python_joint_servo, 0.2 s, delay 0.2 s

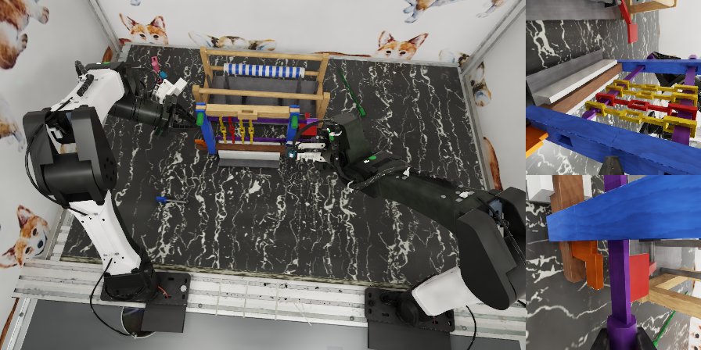R joints 37 96 53 -1 7 -68, 380 -82 91, 66 28 -70, 72 3 69, 17. L joints 9 117 88 -74 62 22, 373 226 143, 7 -88 -47, -9 -48 88, 0. Camera -33 35 801, 40 3 -92, 8 -100 1
right.servo_j([0.642, 1.680, 0.925, -0.020, 0.129, -1.189])
right.gripper.move(0.017)
left.servo_j([0.164, 2.046, 1.541, -1.294, 1.087, 0.387])
left.gripper.move(0.000)

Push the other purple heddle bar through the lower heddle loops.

right.servo_j([0.661, 1.693, 0.936, 0.005, 0.145, -1.178])
right.gripper.move(0.000)
